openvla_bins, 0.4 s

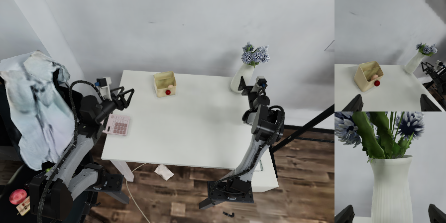R 452 -180 1033, -1 -95 32, 100 0 4, 93. L -176 -93 826, 60 -66 45, 72 21 -66, 71. Camera 965, 2 -52 -86

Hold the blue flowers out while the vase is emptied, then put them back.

129 147 112 111 129 127 254 128 128 128 128 128 128 196
